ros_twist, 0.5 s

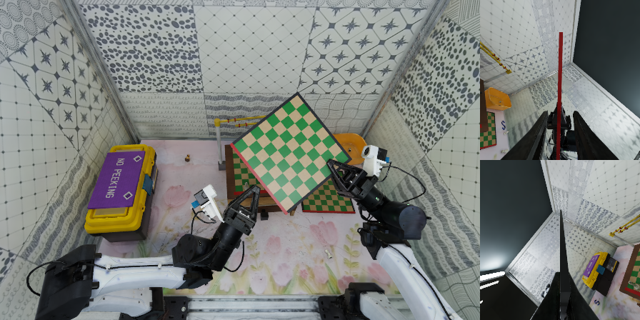R 254 -178 428, 51 76 41, 57 6 -82, 6. L 193 12 402, 72 -51 47, -57 -6 82, 35. Camera -99 49 879, 63 -1 -78, 0 -100 1

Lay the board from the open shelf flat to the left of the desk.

right_twist: {linear: {x: 0.000, y: 0.001, z: -0.001}, angular: {x: 0.00, y: 0.00, z: 0.00}}
right_gripper: {position: 0.000}
left_twist: {linear: {x: 0.018, y: -0.016, z: 0.006}, angular: {x: 0.01, y: 0.00, z: -0.02}}
left_gripper: {position: 0.036}
